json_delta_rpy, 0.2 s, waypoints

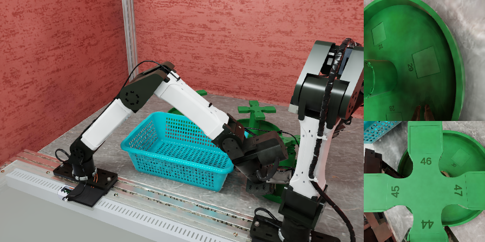R 210 -298 153, -6 44 -90, 88 -41 -25, 32. L 151 -231 26, 48 -41 -78, -87 -10 -48, 6. Camera -559 -265 618, 80 35 -49, 40 -92 -1

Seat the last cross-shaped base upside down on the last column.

{"right": {"position": {"x": 0.3, "y": 1.6, "z": -15.7}, "rotation": {"roll": 0.8, "pitch": 0.0, "yaw": 0.0}, "grip": 0.00}, "left": {"position": {"x": -3.3, "y": 15.2, "z": -25.1}, "rotation": {"roll": 4.8, "pitch": 1.5, "yaw": 0.0}}}
